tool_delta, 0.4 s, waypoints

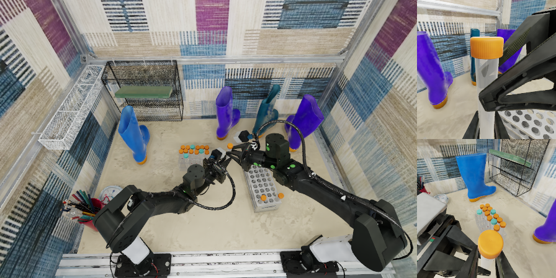R 78 641 450, -84 29 46, 49 0 87, 20. L 69 687 449, 70 4 72, 72 0 -70, 14. Camera 889, -1 78 62, 100 1 0

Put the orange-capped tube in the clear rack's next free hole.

R498500501500499500484 L500497500501501500493
